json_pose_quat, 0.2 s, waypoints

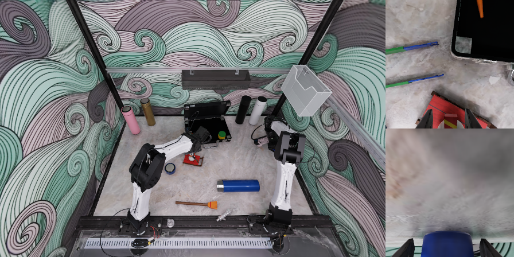R 436 -482 18, -13 -48 -87, 96 -27 0, 67. L 386 75 88, 48 14 -87, 25 -97 -1, 33. Camera -131 56 876, 65 0 -76, 0 -100 -1
{"right": {"position": [0.436, -0.482, 0.018], "rotation": [0.154, 0.770, 0.585, -0.204], "gripper": 0.067}, "left": {"position": [0.386, 0.075, 0.088], "rotation": [0.038, -0.958, -0.122, -0.256], "gripper": 0.033}}

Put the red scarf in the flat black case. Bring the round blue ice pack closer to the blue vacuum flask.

{"right": {"rotation": [0.155, 0.768, 0.588, -0.204], "gripper": 0.068}, "left": {"position": [0.385, 0.074, 0.086], "rotation": [0.034, -0.960, -0.119, -0.253]}}
